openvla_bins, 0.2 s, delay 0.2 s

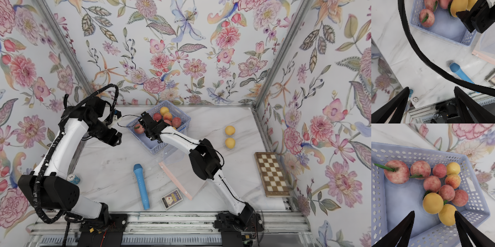R -164 28 974, -10 -11 99, 80 -60 2, 74. L -345 72 783, 4 42 91, 91 35 -20, 84. Camera 880, 0 -64 -77

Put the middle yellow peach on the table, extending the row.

130 134 149 123 131 126 200 128 128 128 128 128 128 229
